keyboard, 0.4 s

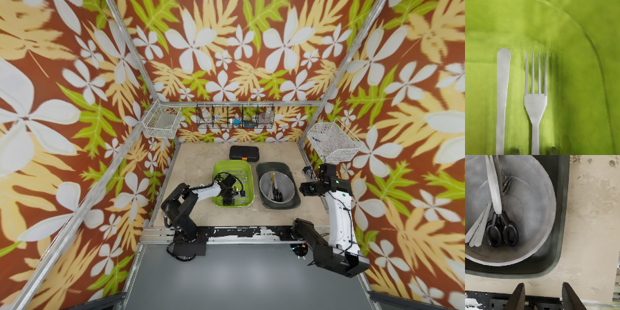R 396 688 308, -4 93 36, 100 0 9, 34. L -2 874 312, 37 93 -2, -2 -2 -100, 29. Camera 893, 0 78 63, 100 0 0

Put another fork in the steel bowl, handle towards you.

R> x1 L> r14 w2 x29
